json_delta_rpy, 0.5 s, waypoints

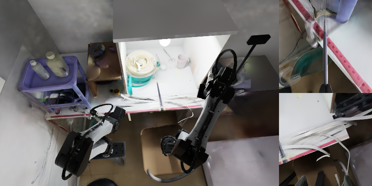R 193 -325 252, 46 -17 -87, -35 -94 0, 48. L 181 252 21, 46 59 -67, 81 -58 4, 3. Camera -159 17 938, 49 -2 -87, -7 -100 -2

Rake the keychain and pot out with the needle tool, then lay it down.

{"right": {"position": {"x": -0.5, "y": 0.4, "z": 0.5}, "rotation": {"roll": -0.4, "pitch": -0.2, "yaw": 0.0}, "grip": 0.52}, "left": {"position": {"x": -28.2, "y": -29.2, "z": 9.9}, "rotation": {"roll": 4.8, "pitch": 6.7, "yaw": 1.4}, "grip": 0.00}}
